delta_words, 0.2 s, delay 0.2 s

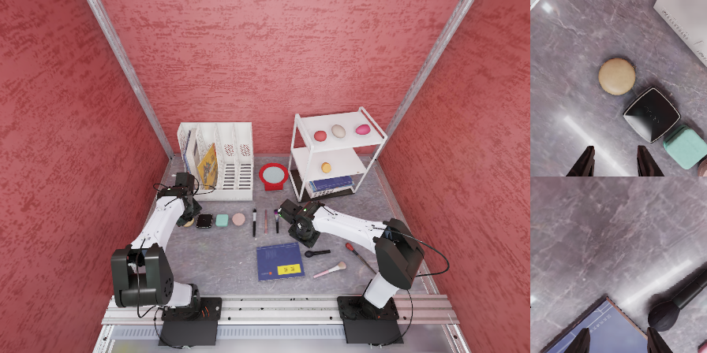R 154 812 343, 11 98 16, 81 0 -58, 42. L -306 757 409, -25 94 24, 69 -1 72, 32. Camera 884, 0 78 63, 100 0 0

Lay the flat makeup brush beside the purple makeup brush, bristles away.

R right 84 up 3 near 96 tipnear 7 cw 33 tipleft 8 open 1 L right 0 close 1
